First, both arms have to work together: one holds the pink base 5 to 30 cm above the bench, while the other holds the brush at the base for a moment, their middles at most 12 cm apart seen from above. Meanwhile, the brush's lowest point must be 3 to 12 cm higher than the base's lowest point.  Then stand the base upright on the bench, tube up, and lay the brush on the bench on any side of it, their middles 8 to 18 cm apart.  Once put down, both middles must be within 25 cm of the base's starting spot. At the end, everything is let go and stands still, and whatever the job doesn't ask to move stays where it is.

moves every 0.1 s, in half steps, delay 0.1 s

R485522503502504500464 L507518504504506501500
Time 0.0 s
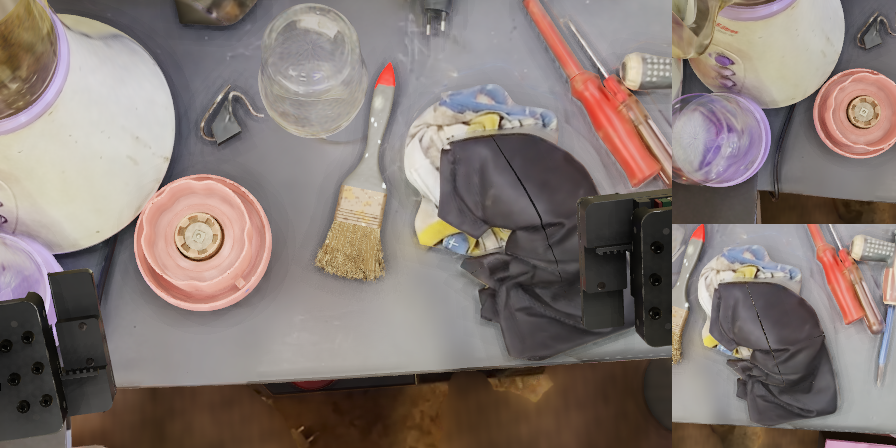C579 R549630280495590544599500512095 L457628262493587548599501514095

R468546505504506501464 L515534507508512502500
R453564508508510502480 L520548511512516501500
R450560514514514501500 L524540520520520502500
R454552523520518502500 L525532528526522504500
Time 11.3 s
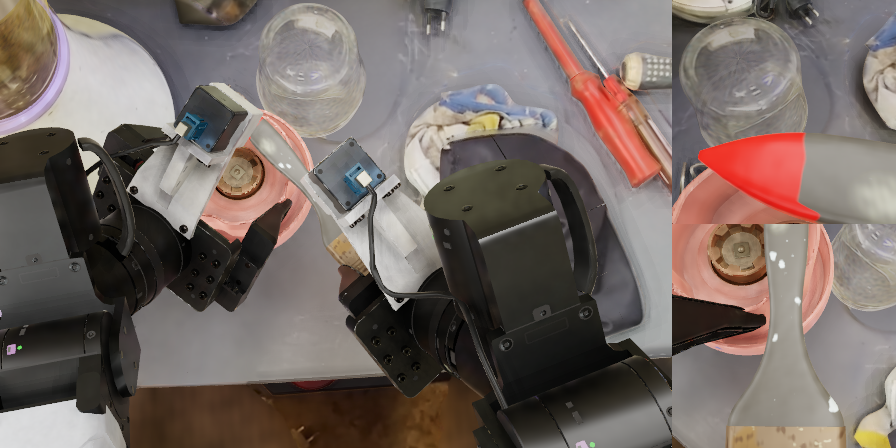C579 R507657278459580544574501567040 L484670291547564561579500439083

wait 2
R505516507
R508530510
R508534512
R506540510
R503534507
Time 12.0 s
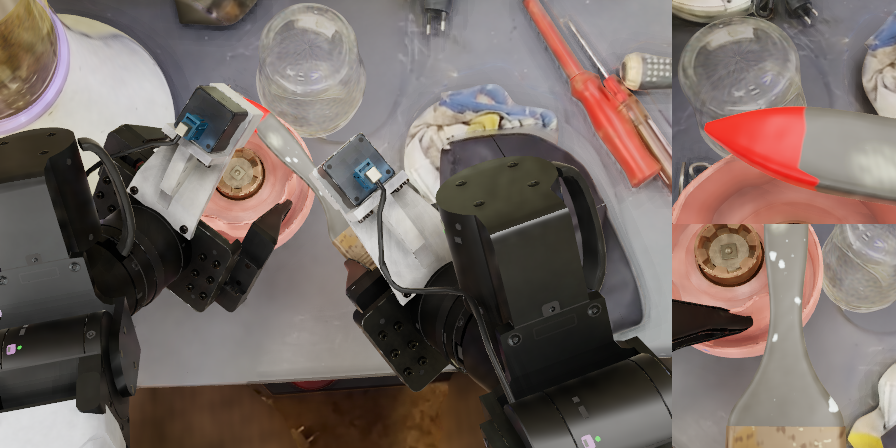C579 R508658279459580545575500567040 L484670291547564561579500439083

R501528506
R500532500498508500490 L495508493500494500490
R501540494498516502490 L491516486500490500490
R503562486498532502490 L486528472500484500490
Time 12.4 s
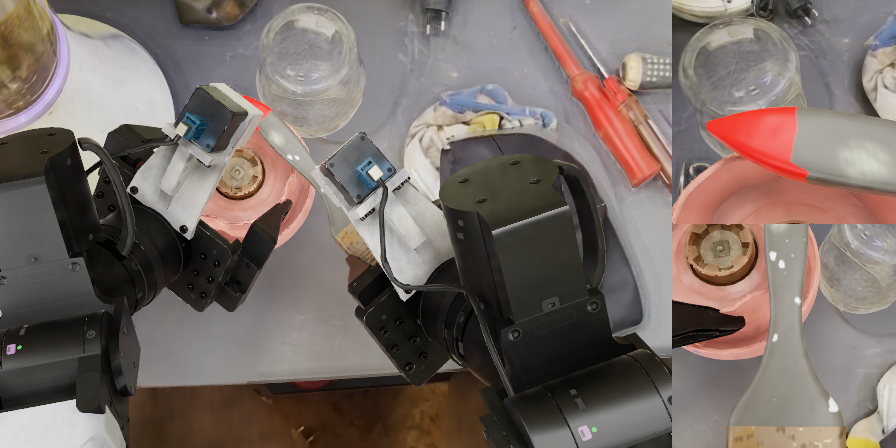C579 R509661280459579545575500566040 L484670291547564561579500439083

R504568482502544502490 L480538461500476500490
R502574482505554505490 L476532460502472500490
R506576489505562505490 L470524467504468501490
R513582495505570503490 L466518476508466502490
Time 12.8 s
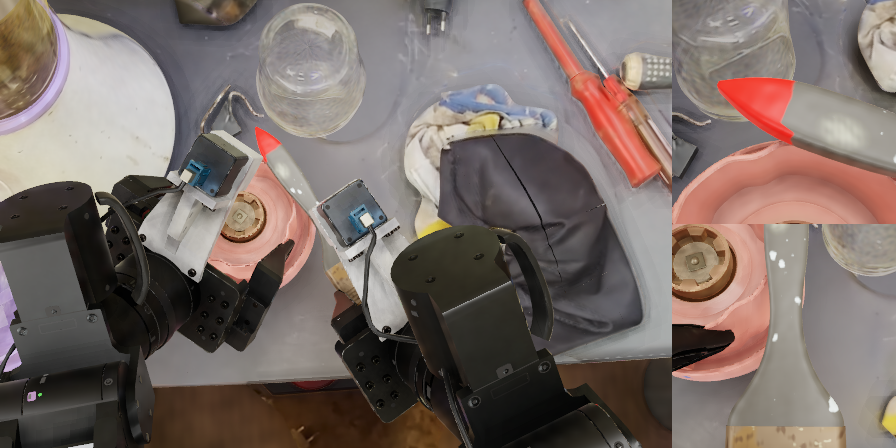C579 R507671274464579549583503556040 L484678283543567561583496445083

R519590498503574503490 L463514480510464500490
R518588510505574503490 L460522479508464500490
R516586522509574504490 L460528477506462501490
R515580534510570502490 L461530481506464501490
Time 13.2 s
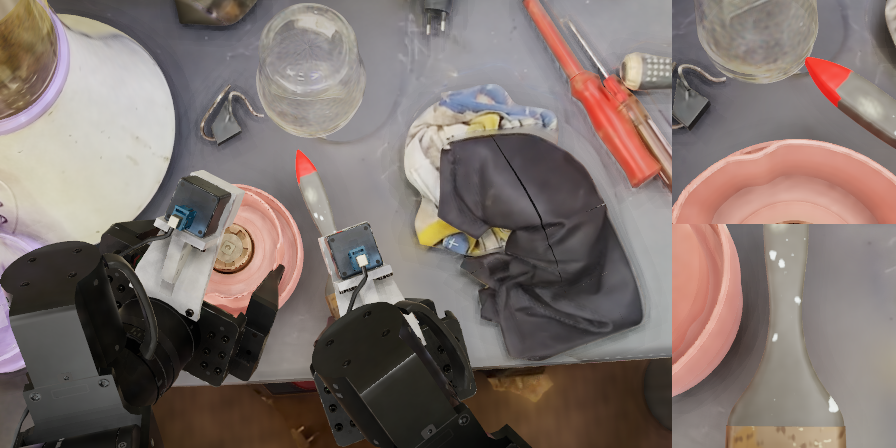C579 R507685271480581555595502532040 L481682278535566567590496456083

R516572540512564503490 L464528486505466503490
R519556545514554503490 L466524497507470504490
R521544545514544503490 L469520503509474504490
R519532535514532503490 L472516504509480504490
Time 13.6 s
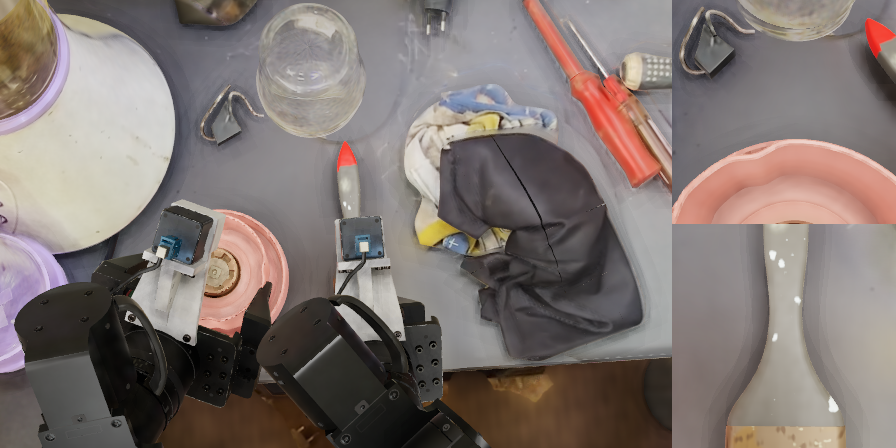C579 R508697275494582557600501509040 L479687275528567569594496466083

R519526527512524501490 L478514506507484504490
R519514518511518498490 L481512504505486503490
R520512511509514496490 L484510501503488503490
R523510505505512495519 L486508499503490503514
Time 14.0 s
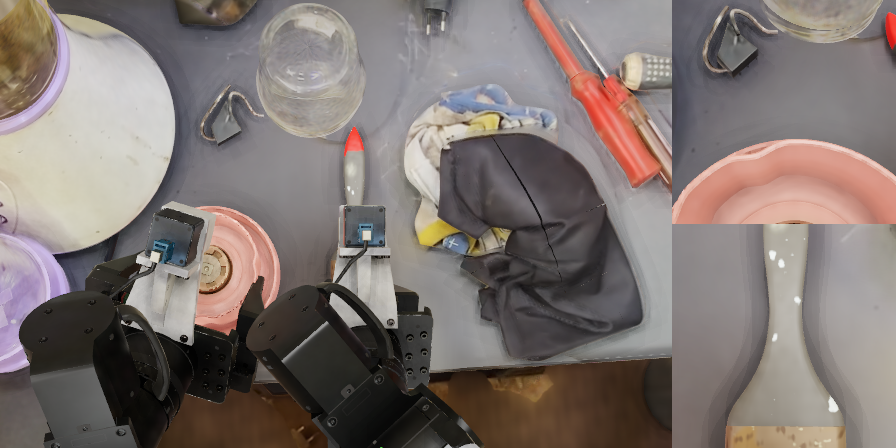C579 R507700279497580560600504500040 L477688276523565573596498471083

R524510501505512495519 L488508497502492500512
R525512499504510493515 L489510496502492500510
R525512497504510493500 L490514492498492500500
R523514497502508492500 L492516490496492501500
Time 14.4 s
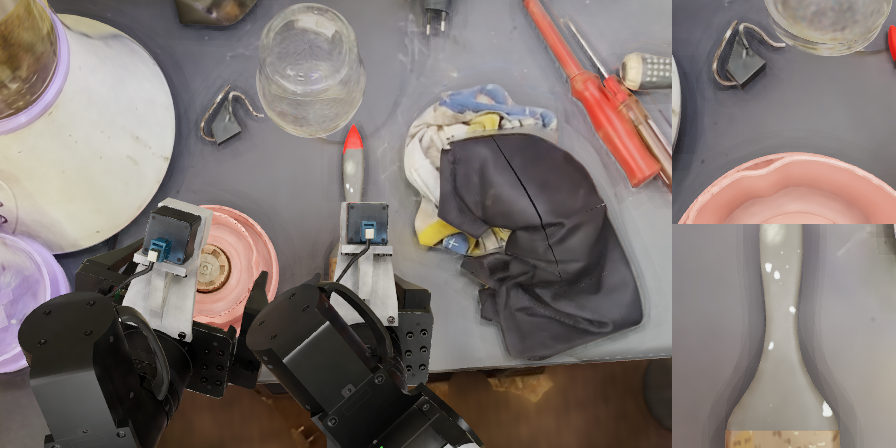C579 R508700279497579562600505499058 L477688277523563574596499472094

R517512496499506494500 L491512492496494501500
R511488488 L490494481
R507464479 L490476471
R503436466 L489454455
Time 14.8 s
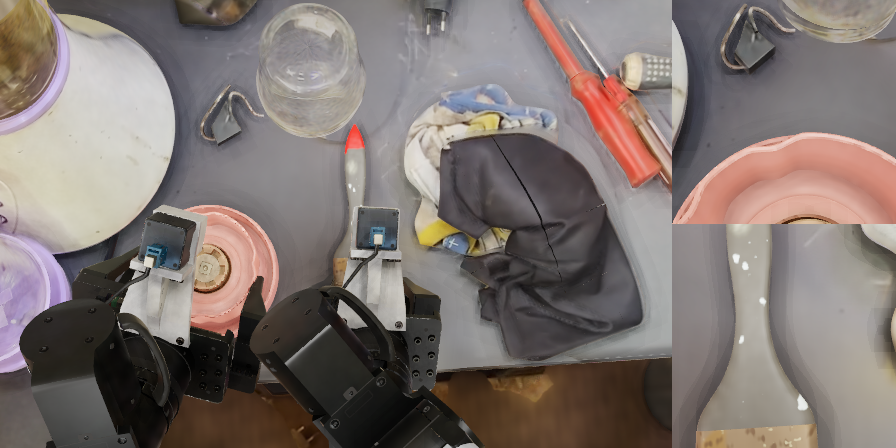C579 R510701279502578562600502495058 L475688276520564575597499475094

R499412457 L491444445
R498402453 L497434440494506499500
R502400451 L501426439492508498500
R511416451495500495500 L507428446492510498500
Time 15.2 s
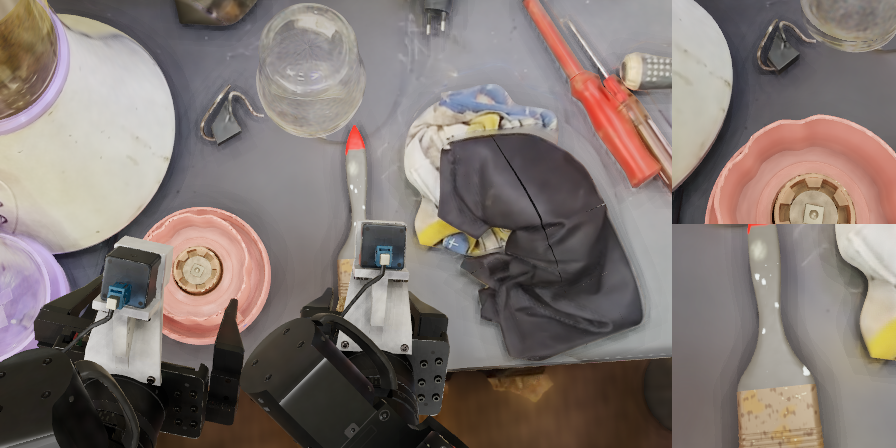C579 R510690275500577564600504495058 L472680270516561577598501479094

R514430454493500492500 L511438449491510496500
R516458465491500492500 L515470458487512495500
R513476476493500492500 L517492471487510495500
R510488484495500495500 L518500481491510496500
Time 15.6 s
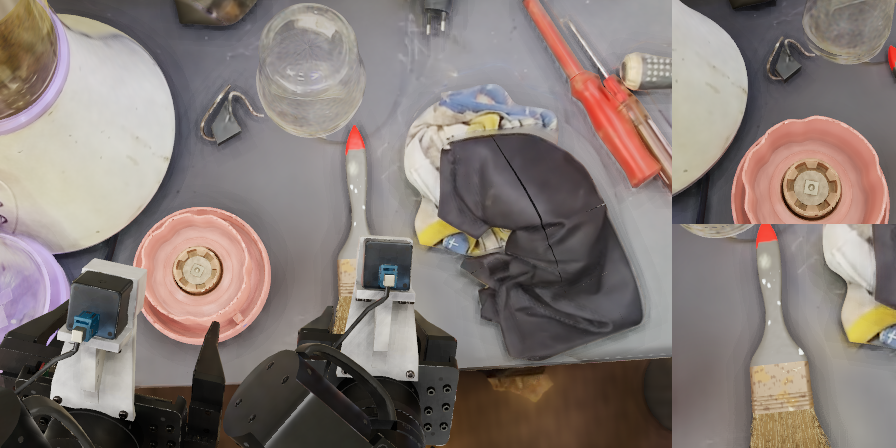C579 R510678270501577564600504495058 L470668264515561578598501480094

R503488488 L517498487495510497500
R497484493 L516492493498510500500
R495484495 L513490495500508500500
R494484499 L511488498502506500500
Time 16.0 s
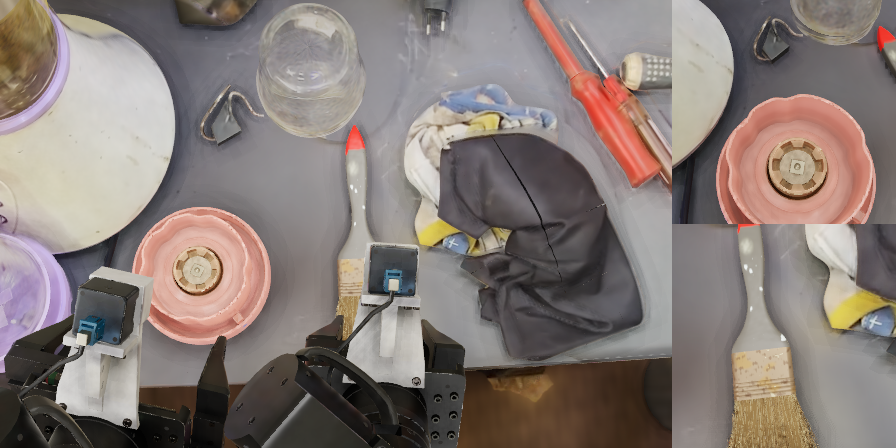C579 R512679268504579562600500494058 L471670262518564574597499478094

R494488499 L506488499
R496494499 L504490501
L502494500
hold
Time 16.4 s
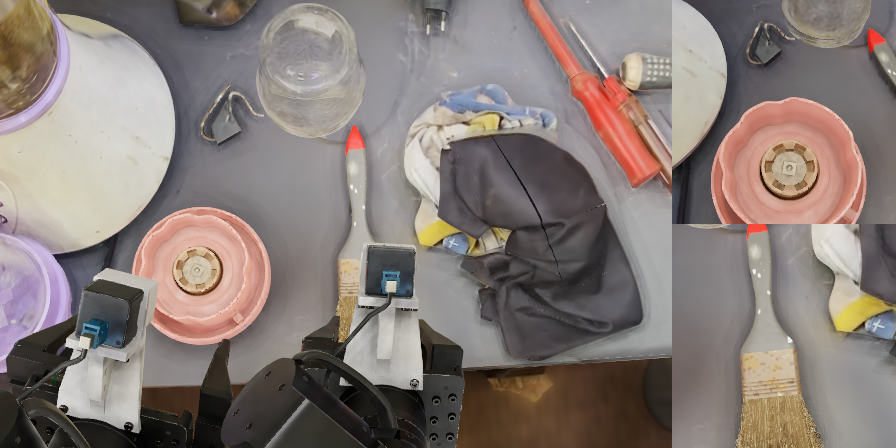C579 R511677268503578562600501495058 L472668262519564574597499476094

hold
hold
hold
hold
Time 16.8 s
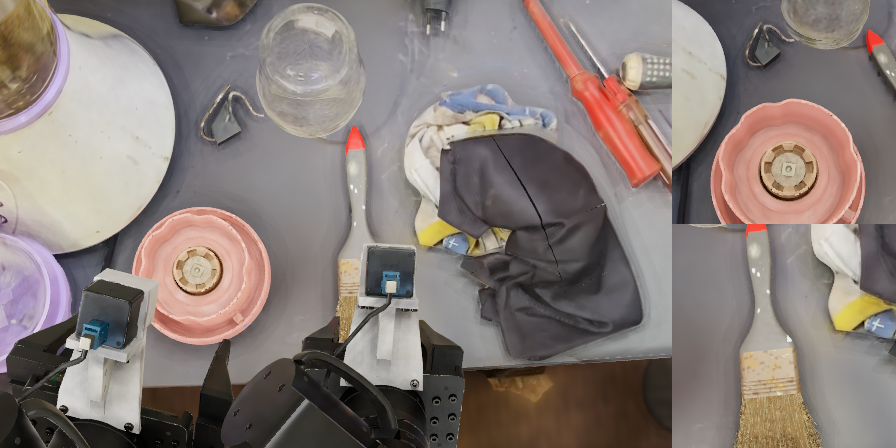C579 R511677268503578562600501495058 L472668262519564575597499476094

hold
hold
hold
hold
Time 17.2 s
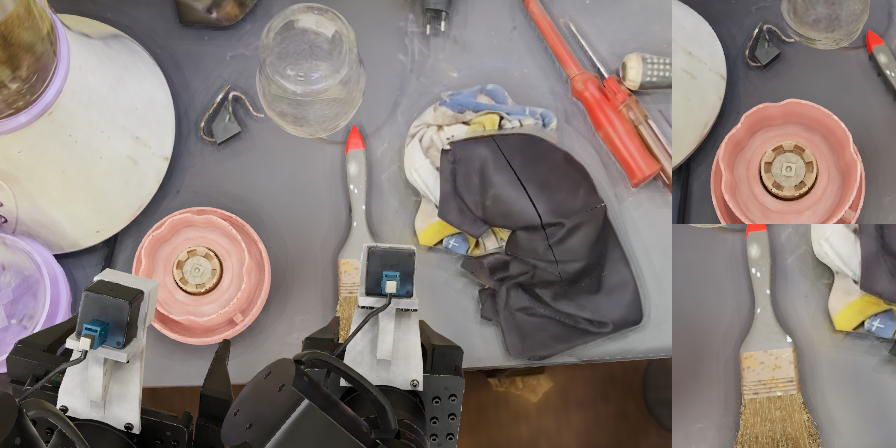C579 R511677268503578562600501495058 L472668262519564575597499476094

hold
hold
hold
hold
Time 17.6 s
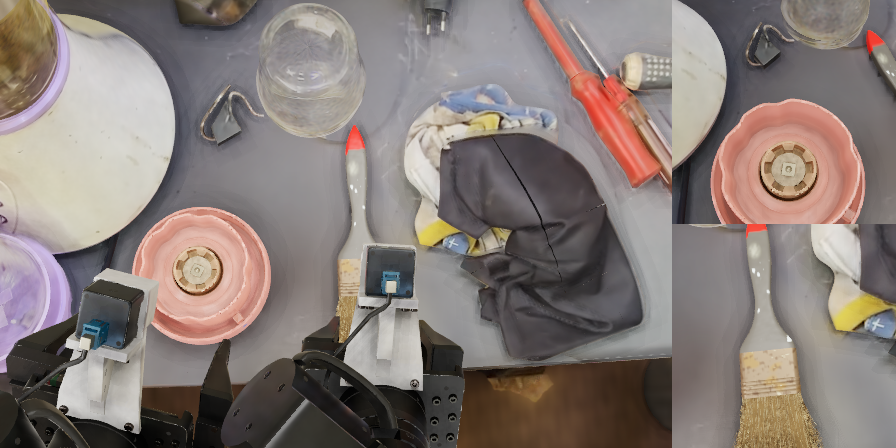C579 R511677268503578562600501495058 L472668262519564575597499476094

done
